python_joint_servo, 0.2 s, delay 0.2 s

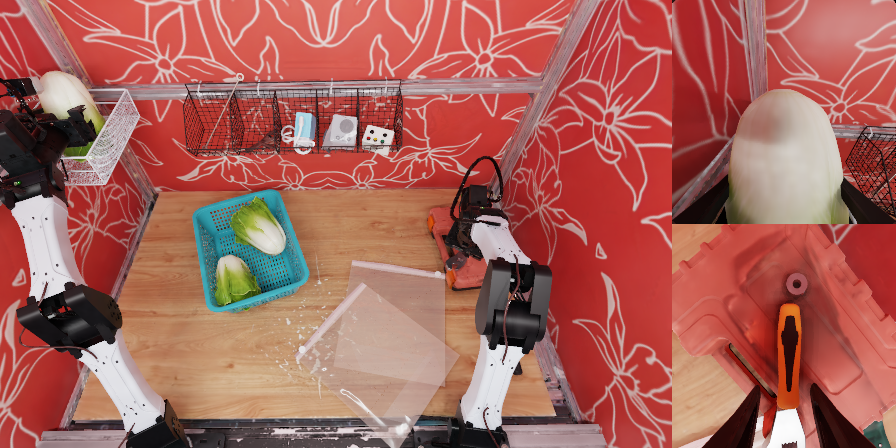R joints -8 120 94 -45 10 23, 466 -402 76, 32 -22 -92, -55 -84 1, 52. L joints 26 127 143 -18 23 0, 580 524 458, 100 7 0, 7 -100 2, 73. Camera -92 -48 913, 61 0 -79, -1 -100 -1
right.servo_j([-0.141, 2.086, 1.644, -0.781, 0.178, 0.395])
right.gripper.move(0.052)
left.servo_j([0.458, 2.214, 2.504, -0.307, 0.394, 0.001])
left.gripper.move(0.073)

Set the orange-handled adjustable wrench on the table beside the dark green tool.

left.servo_j([0.458, 2.212, 2.507, -0.302, 0.395, 0.000])
left.gripper.move(0.032)
